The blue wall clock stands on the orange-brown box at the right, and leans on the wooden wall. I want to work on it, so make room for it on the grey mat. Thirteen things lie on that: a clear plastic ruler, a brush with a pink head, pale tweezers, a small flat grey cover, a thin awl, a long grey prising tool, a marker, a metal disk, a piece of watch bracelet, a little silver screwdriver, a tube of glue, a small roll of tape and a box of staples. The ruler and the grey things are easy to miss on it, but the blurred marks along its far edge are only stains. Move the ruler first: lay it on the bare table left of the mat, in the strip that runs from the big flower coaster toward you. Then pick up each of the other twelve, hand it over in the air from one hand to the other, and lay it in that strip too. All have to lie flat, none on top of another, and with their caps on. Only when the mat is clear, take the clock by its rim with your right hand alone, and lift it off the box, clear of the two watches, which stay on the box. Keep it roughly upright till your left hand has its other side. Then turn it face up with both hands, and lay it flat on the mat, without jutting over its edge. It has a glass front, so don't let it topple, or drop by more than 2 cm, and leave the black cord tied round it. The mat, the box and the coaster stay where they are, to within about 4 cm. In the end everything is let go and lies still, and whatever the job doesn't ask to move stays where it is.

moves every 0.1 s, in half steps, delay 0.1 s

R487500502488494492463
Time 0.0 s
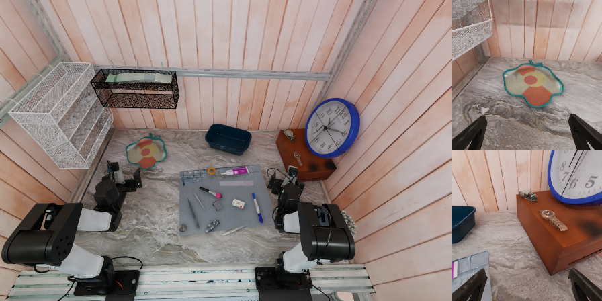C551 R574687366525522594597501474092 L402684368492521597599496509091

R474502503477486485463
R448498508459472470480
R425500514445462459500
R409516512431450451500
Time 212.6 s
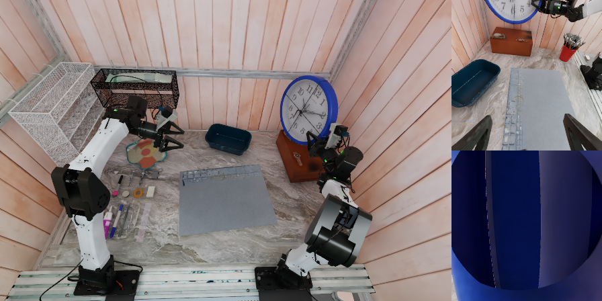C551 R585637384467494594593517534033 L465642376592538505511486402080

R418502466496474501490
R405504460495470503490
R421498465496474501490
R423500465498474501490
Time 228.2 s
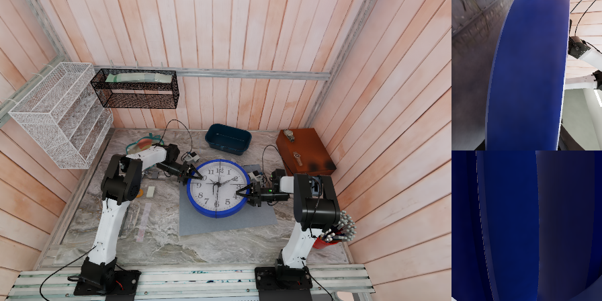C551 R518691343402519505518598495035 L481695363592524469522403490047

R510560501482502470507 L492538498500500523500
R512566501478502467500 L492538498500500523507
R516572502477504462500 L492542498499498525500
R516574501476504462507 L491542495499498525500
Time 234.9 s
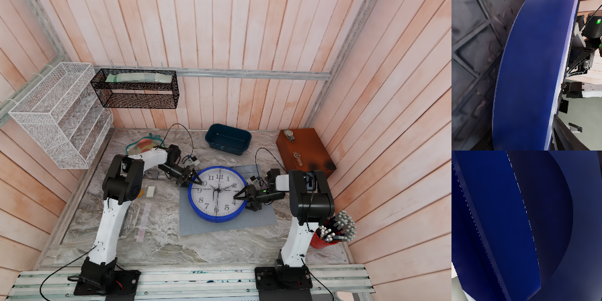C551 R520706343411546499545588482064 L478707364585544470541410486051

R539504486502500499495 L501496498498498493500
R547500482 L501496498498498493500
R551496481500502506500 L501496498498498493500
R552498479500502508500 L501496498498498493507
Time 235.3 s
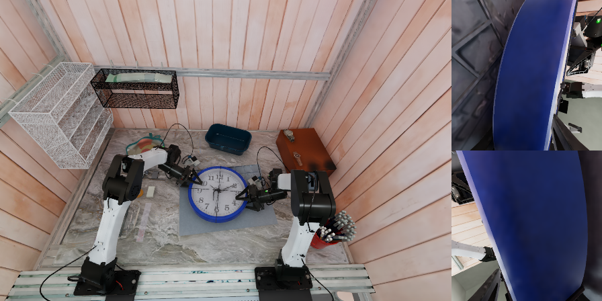C551 R526707342413549499549586483060 L478707364584544470542410485049

R548498478499500510500 L502494499498498493500
R541486479499500510500 L502494499498498491507
R538476477501500511500 L502492499496498491500
R529444479501500513500 L502492499496498491500
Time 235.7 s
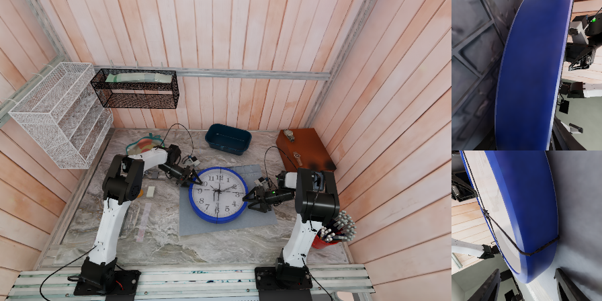C551 R532707340414552498551584483060 L478707364584545470542411485047

R521412483502502515500 L502492499496498491507
R510382493505504518500 L502492499496498491500
R502360499509506521500 L502492499496498491500
R496374501505506524500 L502492499496498491500
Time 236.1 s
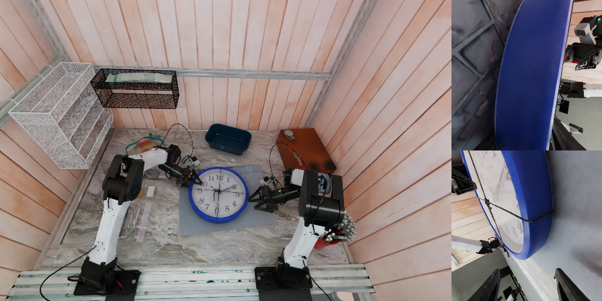C551 R536697338417555496555582484060 L478707364584545470542411485047

R492394500501508525500 L502492499496498491500
R490426497499510527500 L502492499496498491500
R490444499501510525500 L502492499496498491500
R492454506505510524500 L502492499496498491500
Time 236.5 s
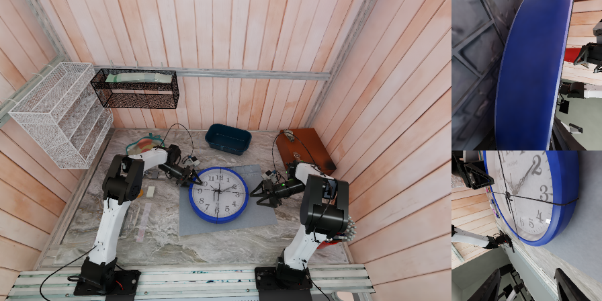C551 R536689337416554493555582482060 L478707364584545470542411485047

R493458510508510523500 L502492499496498491500
R492458512510510524500 L502492499496498491500
R494458515512510524500 L502492499496498491500
R491460516512510524500 L502492499496498491500
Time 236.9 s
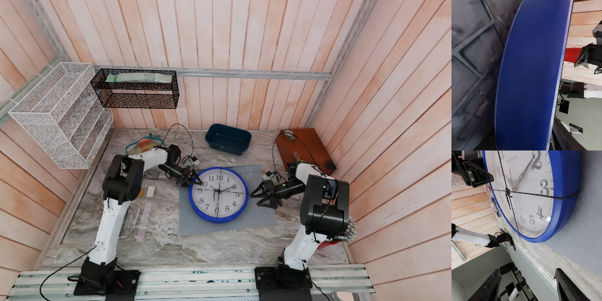C551 R536688336416554493554582482060 L478707364584545470542411485047

R487464517510510522500 L502492499496498491500
R485470515507508519500 L502492499496498491500
R488476513506508516500 L502492499496498491500
R491482510502506513500 L502492499496498491500
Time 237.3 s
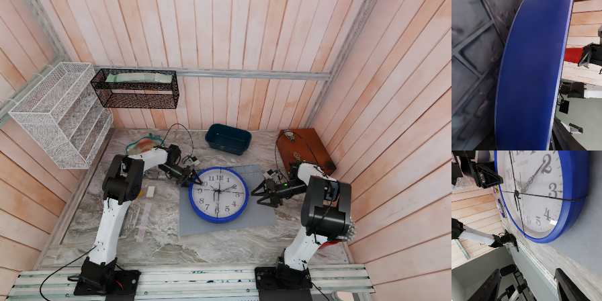C551 R536685337413549497549586484060 L478707364584545470542411485047

R493488509502506509500 L502492499496498491500
R496494505500504506500 L502492499496498491500
L502492499496498491500
L502492499496498491500
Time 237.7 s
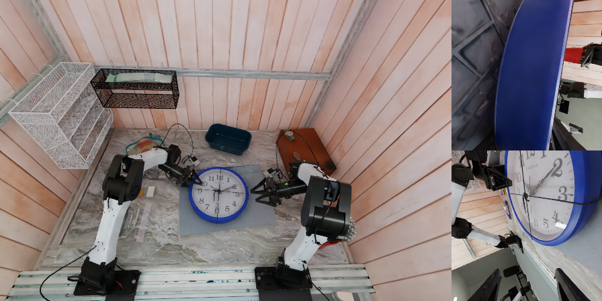C551 R535683339411545499545588484060 L478707364584545470542411485047

L502492499496498491500
R501504498 L502492499496498491500
R501504498 L502492499496498491500
R501504498 L502492499496498491500
R501504498 L502492499496498491500
R501504498 L502492499496498491500
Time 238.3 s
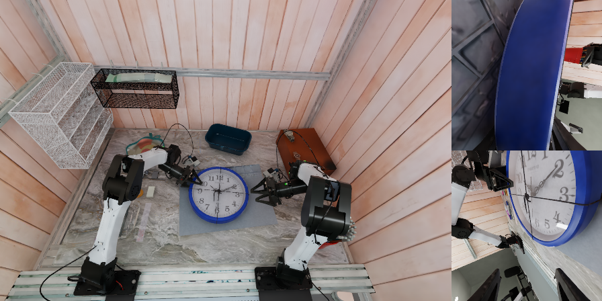C551 R535683339411545500544588483060 L478707364584545470542411485047

R501504498 L502492499496498491500
R501504498 L502492499496498491500
R501504498 L498494501499500496514
L494498507500500500500
L482500512
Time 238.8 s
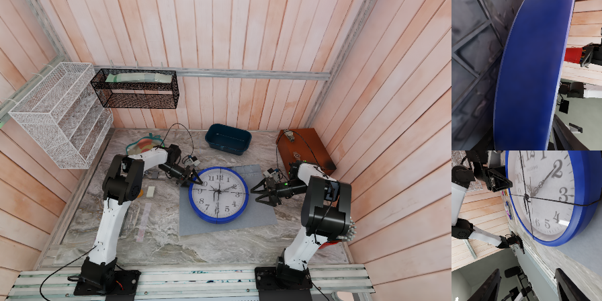C551 R535684339411545500544588483060 L479706364583546469544411484059

L470504516501500498494
L461504520500498494495
L454500524497496489494
L446496528496492486500
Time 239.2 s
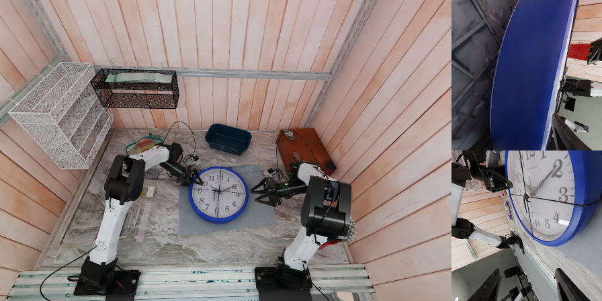C551 R535684339411545500544588483060 L478707364580551467547414480052

L441496531494490486500
L444494530494490484500
L446492528494490484500
L448482529494490484500
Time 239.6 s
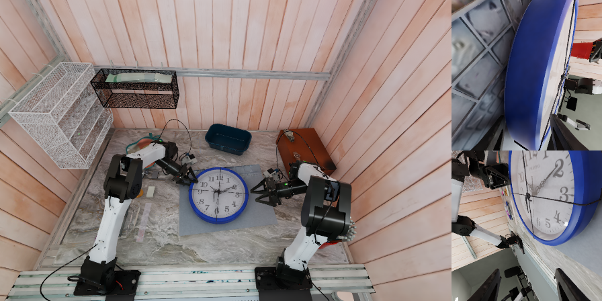C551 R535684339411545500544588483060 L471707367579552467548414480050

L448474531495490482500
L447442533505490481500
L449412531514490479500
L459380528524492476500
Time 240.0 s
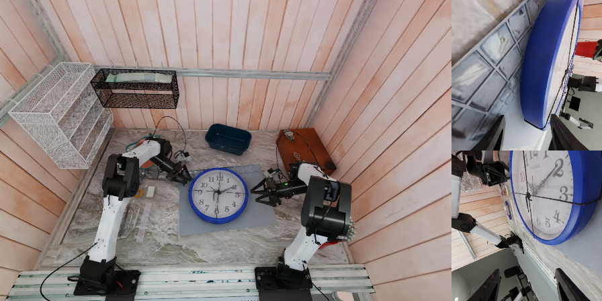C551 R535684339411545500545588483060 L463707369577555468551417478050

L469348529530492473500
L488350528528492468500
L510360524521490462500
L520366518522492459500
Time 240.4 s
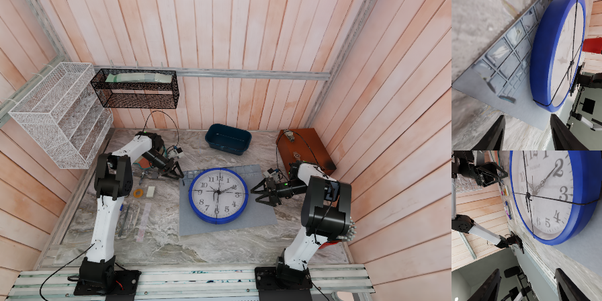C551 R535684338411545500545588483060 L455701372572564472556423468050

L521368514527492458500
L521374514523492457500
L523380515519490455500
L524394517515490456500
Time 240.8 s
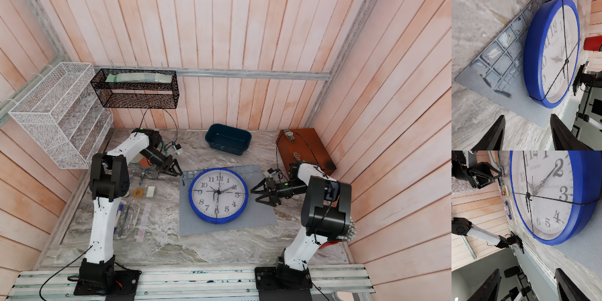C551 R535684338411545500545588483060 L455696372571566476556426463050

L525404513510490457500
L524406511508490457500
L526404512506490456500
L528406512506492456500
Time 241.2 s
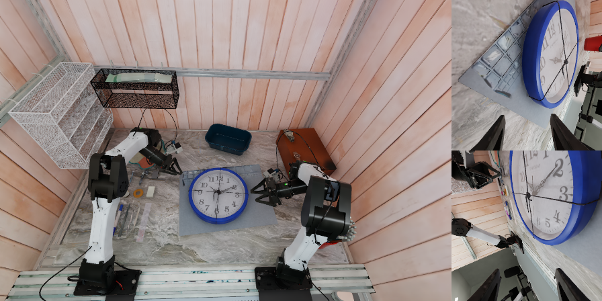C551 R535684338411545500545588483060 L454695373571567478556427461050

L531418509504492457500
L536436504501494461500
L535448502498496464500
L533460501497496468500
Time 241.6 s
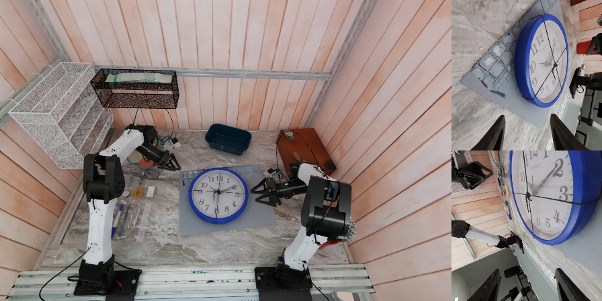C551 R535684339411545500545588483060 L455688374577562482551425459050

L527468501496498472500
L523474500495498476500
L518480501495498480500
L514486502496498484500
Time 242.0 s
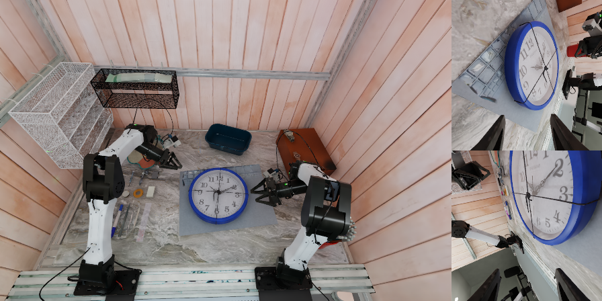C551 R535684338411545500545588483060 L457686374581556482546421460050

L510492503496498491500
L506498502
L504502501
L502508501
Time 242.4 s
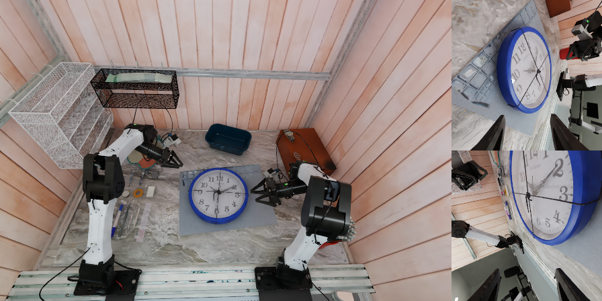C551 R535684338411545500545588483060 L458683374584552483542419461050

L500508500
L500510500
L501510498
L501510498
L498510499
L498510499
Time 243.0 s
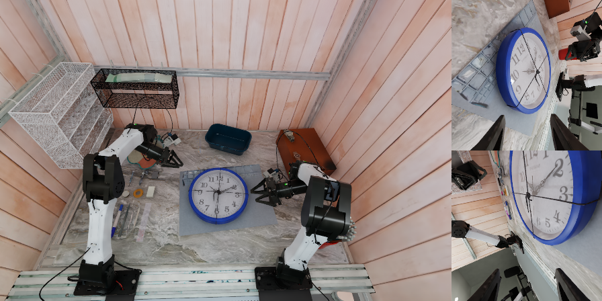C551 R535684338411545500545588483060 L458683374584552483543418461050

L498508499
L501506498
L500502500
hold
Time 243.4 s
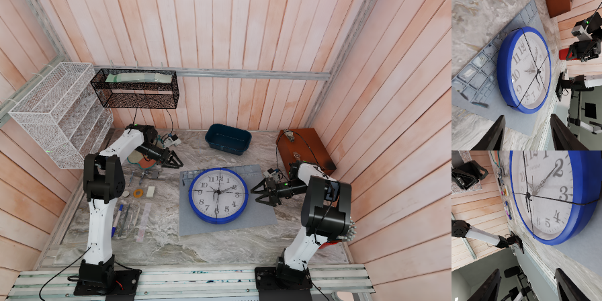C551 R535684338411545500545588483060 L458684374583552482543418462050

hold
hold
hold
hold
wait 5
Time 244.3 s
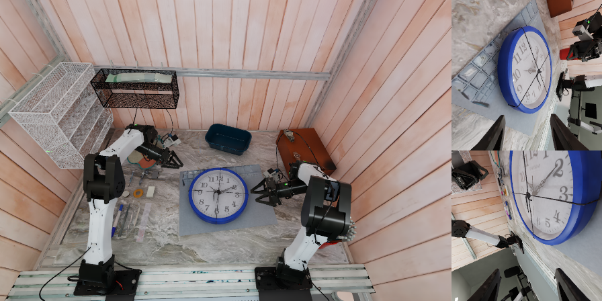C551 R535684338411545500545588483060 L458685374583552482543418462050

hold
hold
hold
hold
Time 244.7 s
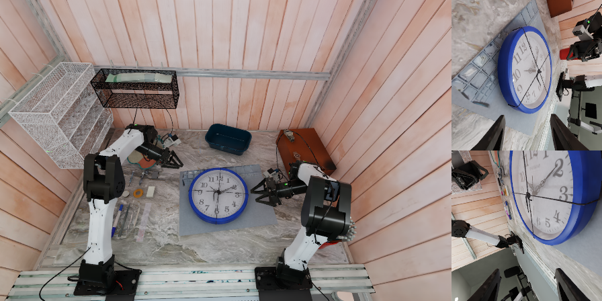C551 R535684338411545500545588483060 L458685374583552482543418462050

done
